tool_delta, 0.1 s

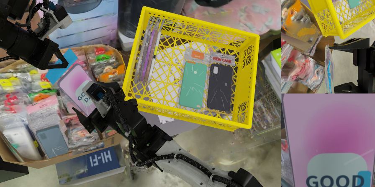R -81 774 232, -73 35 59, 63 0 77, 94. L -137 675 289, 62 78 -5, 65 -55 -52, 1. Camera 928, 8 95 30, 100 -8 0

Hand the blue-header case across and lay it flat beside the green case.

R513502510500504498501 L500500500500500500499
